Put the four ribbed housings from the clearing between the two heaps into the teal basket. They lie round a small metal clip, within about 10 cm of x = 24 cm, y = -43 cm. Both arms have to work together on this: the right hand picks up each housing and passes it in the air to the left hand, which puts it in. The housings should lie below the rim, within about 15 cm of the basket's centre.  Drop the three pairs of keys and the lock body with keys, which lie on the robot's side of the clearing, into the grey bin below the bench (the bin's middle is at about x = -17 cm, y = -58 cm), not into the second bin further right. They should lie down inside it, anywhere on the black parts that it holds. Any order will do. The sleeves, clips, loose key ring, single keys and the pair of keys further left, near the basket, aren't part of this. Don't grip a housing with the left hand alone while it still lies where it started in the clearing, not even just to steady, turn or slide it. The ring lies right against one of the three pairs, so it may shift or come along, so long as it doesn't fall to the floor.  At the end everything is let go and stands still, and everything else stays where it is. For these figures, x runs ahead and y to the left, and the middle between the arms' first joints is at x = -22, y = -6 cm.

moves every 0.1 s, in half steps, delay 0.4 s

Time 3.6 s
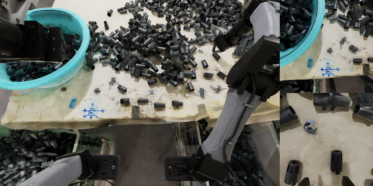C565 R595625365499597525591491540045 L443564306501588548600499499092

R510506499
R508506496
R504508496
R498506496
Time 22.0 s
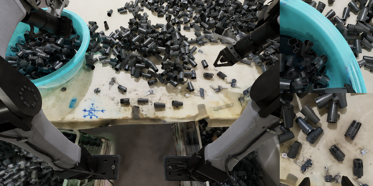C565 R583613336476596512580512558043 L425595363506583555598504483039

R544544495493498488500 L442522497484476507490
R535544492492500492500 L450522491486482505490
R529546488490500495500 L452520493490486505490
R527548485490502497500 L452520495492488506490
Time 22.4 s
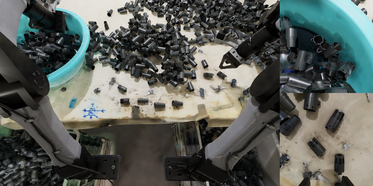C565 R593619338487598512578503562043 L414598369492587549600509500039

R525552481488502499500 L454522497492488506490
R523550479488504499500 L456518500492488504490
R521548479488504499500 L458518500492490504490
R517550477488504501500 L458518498492490504490
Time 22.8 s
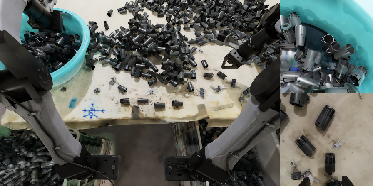C565 R596621340490599514577499564043 L410600369489588546599510505039

R515554475486502501500 L460520494492490504490
R514552473486502503500 L464518492492492504490
R510548472486504503500 L471516490492492504490
R508542472486504503500 L474512491494492504490
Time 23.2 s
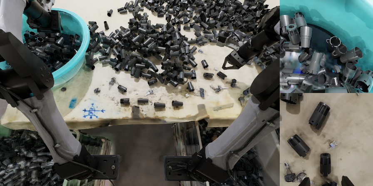C565 R598622340491598515577497564043 L407601371488588545599510507039

R506540472486504503500 L474512491494494504490
R507538474486504503500 L474512491494494504490
R505538474486504503500 L474512491494494504490
R505534476486504503500 L478512491496494504490
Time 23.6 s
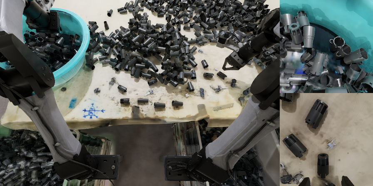C565 R599624340491599515577497564043 L406602371487589544599510507039

R503522480490502501500 L486510493496496504490
R501508488 L494506496
R498500492 L500506498
R496498496 L502506500
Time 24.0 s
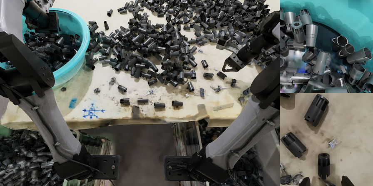C565 R600628338491599511578501563043 L403603370485589542599512510039

R496498496 L504504500
R496496498 L504504500
R496496498 L504504500
R498496498
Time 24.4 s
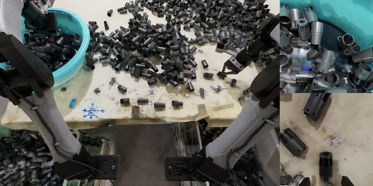C565 R600629338491599509578501563043 L403603370484589542599513510039

R498496498
R498496498
R498496500
R498496500
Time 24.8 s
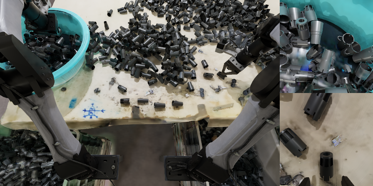C565 R600629337490599509578502563043 L403603370484590541599513510039

R500496502
R500496502
R500514502 L500518500
R502528504 L500532500
R502538504 L498534504
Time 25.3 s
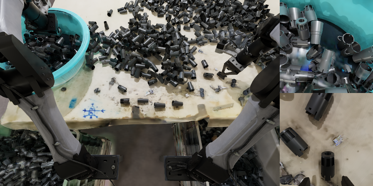C565 R600630337490599508578503563043 L403603370484590541599513510039

R505530512 L495498516512500503490
R509530517506500496500 L493474524520500505490
R509530519506500496500 L493466526522500507490
R509534517506500496500 L495470520518500505490
R509536515 L495458522520500505490
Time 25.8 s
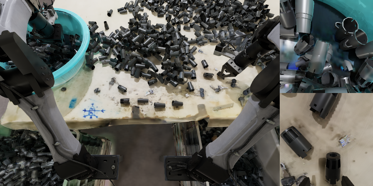C565 R598633335489599506578505563043 L404615366487594533599510509039

R509538515 L495464520518500505490
R509536515 L497470518516500505490
R509536515 L495476518516500505490
R507532514 L495476516514500505490
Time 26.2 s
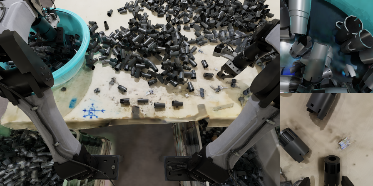C565 R599635336490599507578503563043 L403618367486593535599511510039

R507526512 L495476516514500505490
R507522512 L495476516512500503490
R505520510 L497476514510500503490
R505520510 L497476512510500503490
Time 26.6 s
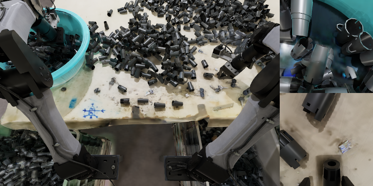C565 R599637336490599508578503563043 L403618368486592537599512510039

R505520510 L497476514510500503490
R506518508 L497476512510500503490
R504512506 L497476510508500502490
R502504504502498500460 L500478506506500502521
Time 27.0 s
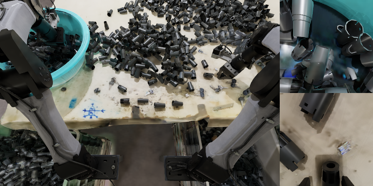C565 R599638336490599508578502563043 L403618368485592537599512510039

R502500502500498500460 L500478504506500500521
R500498500500498500478 L500480502504500500520
R500498500500498500479 L500484500
R500498500500498500479 L502490500
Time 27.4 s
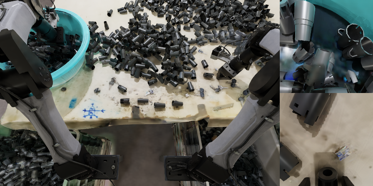C565 R600640337491599509578502563022 L403618369485591539599512510040

L500492500
L502492500
L502492500
L502494500
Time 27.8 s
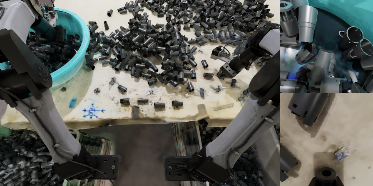C565 R600640337491599509577501563022 L402616369484590540599513511059

L500494500
L500496500
hold
hold
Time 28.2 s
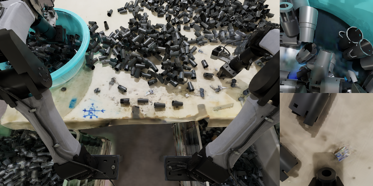C565 R600640337491599509577501564022 L402616370484590540599513511059

L504504496
L504504496
L502504498
hold
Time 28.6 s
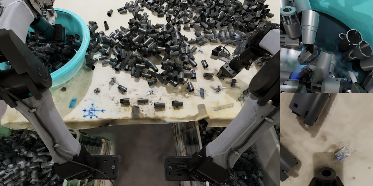C565 R600640337491599509577501564022 L402615370484590541599513511059

hold
hold
hold
R496472500 L506474496
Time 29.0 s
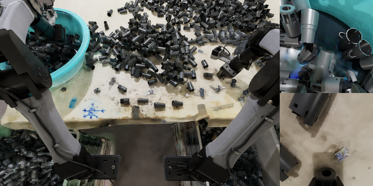C565 R600640337491599509577501564022 L402615370484590541599513511059

R490446497 L510446493
R478426495500502504490 L525428481
R465412490500504506490 L536428466
R451404485499506512490 L555444451500506496500
R439392485501510516490 L569456446500514496500
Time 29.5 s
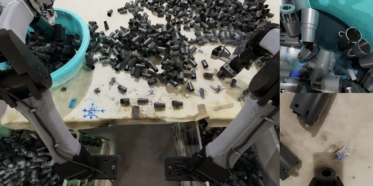C565 R600639337490599509577502564022 L402612370484590541599513511059

R422390490503512520490 L577480442503524490500
R411398487503514524490 L577490452509532488500
R403408484502516528490 L576500460515542487519
R401414482502518532490 L578498470523548487519
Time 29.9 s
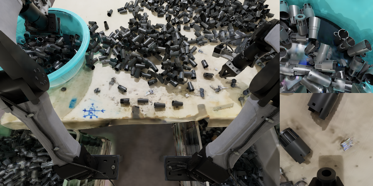C565 R597632335487599505578508562022 L408598363485589544599512510059

R397420480500518534490 L579496478527554487510
R393428476498520536490 L579494482531556486500
R387436474496520540490 L577494484531558486500
R386440469496520542490 L575498482531560486500
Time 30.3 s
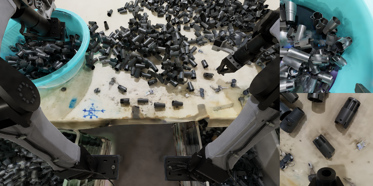C565 R587622333477597505580516558022 L420596352498589546600504496077

R387442472496522542490 L575500482531560486500
R387442474496522544490 L573504480531560484500
R385442475496522544490 L571504478531558484500
R385444477496522544490 L569504476531558484500
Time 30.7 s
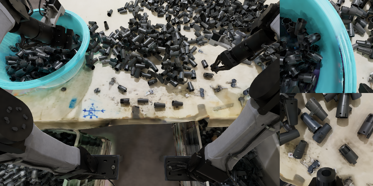C565 R575616331463593506581530551022 L432594346518582554596497472077

R385446477495522546490 L569504476531558482500
R387446480497522546490 L570502474531558482500
R389448484498522544490 L570504470531558482500
R390448490502522542490 L572506466531558480500
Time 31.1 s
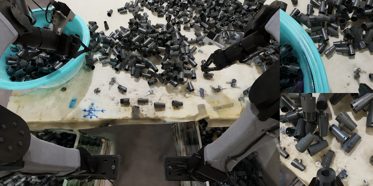C565 R562613328447585506578546542022 L442594341539574555585494448077

R392450496504522542490 L576506462531558480500
R396450498504522542490 L580508460529558478500
R398452500504522540490 L583512457525558477500
R398452502506522540490 L589516451521558475500
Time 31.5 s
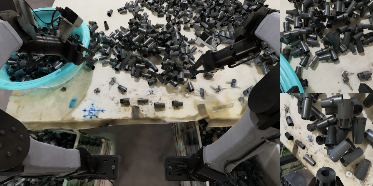C565 R545610323431572507570564531022 L453594337560562550566496425077

R398452502506522540490 L595524447515560475500
R399452506508520539490 L595534445512558473500
R401452508508520539490 L597538445510556472500
R403452511508518537490 L597532445510554472500
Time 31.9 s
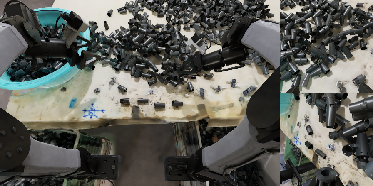C565 R533608321423562510563574523022 L461591334574551544548507412077

R409452511508516533490 L593526447507548474500
R421452514510512531490 L581524452503540476500
R433452514513510527490 L566520460501530480500
R453454513513508521490 L544520470495520484500
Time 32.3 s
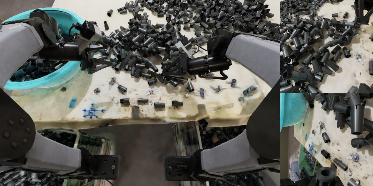C565 R519607319416552516554583515022 L475593328587542526522514403077

R459454510513504517490 L538522474491512485500
R462454506513502515490 L533524476487508485500
R460460500513500513490 L535526478487508487500
R462462496513498511490 L533522482489506487500
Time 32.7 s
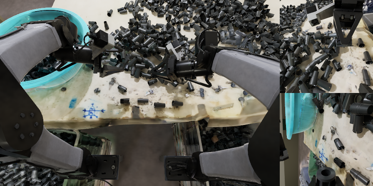C565 R510606320413545521548587509022 L485593324592536513505521402077

R468464496513498511490 L529518486491506489500
R470464498516498509490 L527516484491504489500
R470466496514498509490 L525514483493504490500
R470464494516498507490 L525514483493504490500
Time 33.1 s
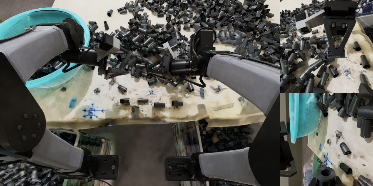C565 R505605321412542522545589508022 L489594322593535509502520402077

R476466495516498507490 L519508485493504490500
R484468495516500505490 L515506487492502492500
R488470497514500505490 L511506487492502492500
R488470495514500505490 L511506485492502492500
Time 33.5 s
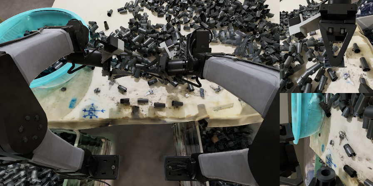C565 R502604322411540522543590508022 L492596322594534507500520402077

R488470495516498503490 L509508484492502492500
R488470493516498503490 L509508484492502492500
R490474495514498503490 L507506488494502494500
R496484500510498503490 L504502492496502494500
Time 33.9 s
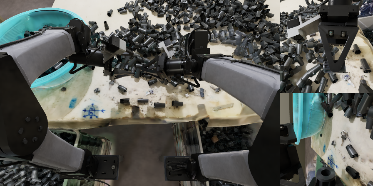C565 R502604322411540523542590508022 L493595322594534507501520402077

R498494502 L502502496
L502504498
L500506500
L500506500
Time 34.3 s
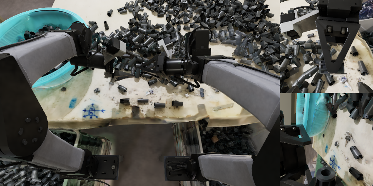C565 R501600321411537525541590514022 L494596320595531506500518402077

L500506500
L500506500
L500504500
L500504502
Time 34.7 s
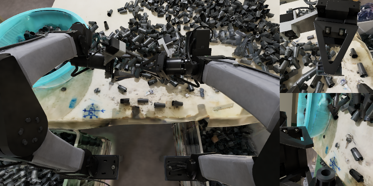C565 R500600321410537525541590515022 L494596320595530505500517401077

L500504502
L500504500
L518510501
L534514502
L542514502
L528500510
L517490515506494502500
L513486517508494504500
L517488511508494504500
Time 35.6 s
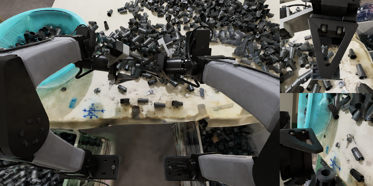C565 R500600321410537525541590515022 L499600318596529502498514401077

L517492511506494504500
L513494511506494506500
L511494515508494506500
L511494515508494506500
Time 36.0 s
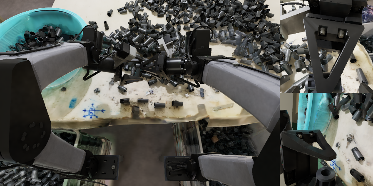C565 R500600321410537525541590515022 L502600319596528502498514401077

L507496512508492506500
L501494514506492506500
L497492514508492508500
L495490514508492506491
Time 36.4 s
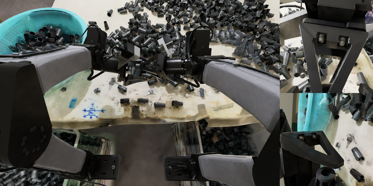C565 R500600321410537525541590515022 L505600318596528501497513401077

L495490514508494506491
L495488514508494506495
L497490510508494506500
L497492510506496504500
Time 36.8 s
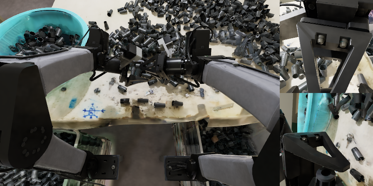C565 R500600321410537525541590514022 L506601318596528502498512401074

L498494508
L500500504502500502460
L500500504500500500460
L500500502500500500460
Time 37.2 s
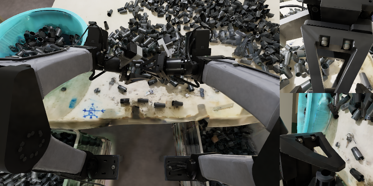C565 R500600321410537524541590514022 L506600320595530505500516401069

L500498502500500500461
L500498502500500500461
L500498502500500500461
hold
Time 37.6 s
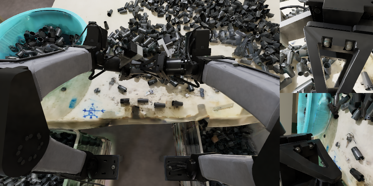C565 R500600321410537524541590514022 L506600320595531505500516401039

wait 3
R500500500500500500523
R500500500500500500523
R500500500500500500519
L500506496
L500508494
